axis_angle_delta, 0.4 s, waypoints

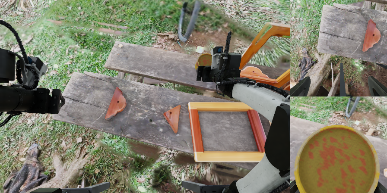R 523 -305 85, 74 0 -67, 0 -100 0, 92. L 300 304 255, 39 0 -92, -8 -100 -3, 93. Camera 93 2 699, 43 -1 -90, -2 -100 0

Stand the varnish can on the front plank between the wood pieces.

right position: -8.0 11.6 0.0; rotation: -0.01 -0.04 1.00 16.8; gripper: 7.8
left position: 0.0 0.0 0.0; rotation: 0.59 0.46 0.66 0.1; gripper: 9.4
